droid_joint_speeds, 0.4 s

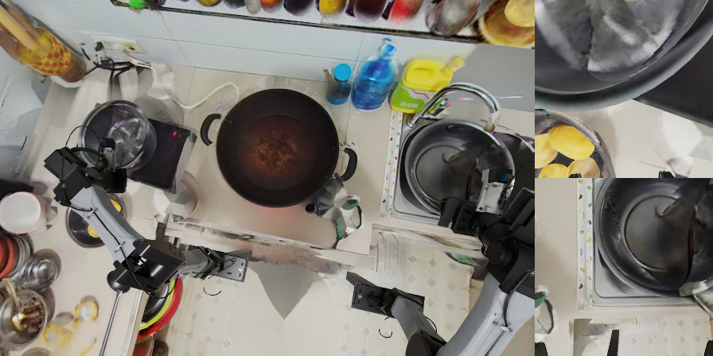R joints -14 77 99 -83 -6 -12, 279 -329 313, 50 -1 -87, 0 -100 1, 92. L joints 58 93 89 -66 3 49, 199 582 201, 23 26 -94, 18 -96 -22, 42. Camera 131 29 1042, 17 13 -98, 20 -97 -10

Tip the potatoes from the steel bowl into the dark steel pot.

[0.00, 0.00, 0.00, 0.00, 0.00, 0.00, 0.00, 0.33, 0.01, -0.06, -0.04, 0.13, -0.38, 0.54]
